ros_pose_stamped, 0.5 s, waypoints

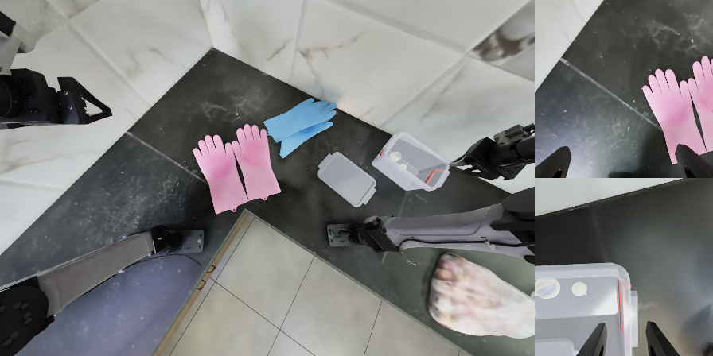R 196 -614 139, 9 -19 -98, -73 -68 6, 36. L 272 357 318, 47 0 -88, 3 -100 2, 92. Camera 55 5 566, 28 -3 -96, -4 -100 2
right_pose: {position: {x: 0.1958, y: -0.6142, z: 0.1390}, orientation: {x: 0.912, y: -0.397, z: 0.079, w: 0.068}}
right_gripper: {position: 0.0362}
left_pose: {position: {x: 0.2718, y: 0.3569, z: 0.3176}, orientation: {x: 0.969, y: 0.018, z: 0.245, w: 0.005}}
left_gripper: {position: 0.0919}

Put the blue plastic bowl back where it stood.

right_pose: {position: {x: 0.0734, y: -0.7211, z: 0.1205}, orientation: {x: 0.923, y: -0.368, z: -0.040, w: 0.108}}
right_gripper: {position: 0.0370}
left_pose: {position: {x: 0.2717, y: 0.3568, z: 0.3177}, orientation: {x: 0.969, y: 0.018, z: 0.245, w: 0.005}}
left_gripper: {position: 0.0920}
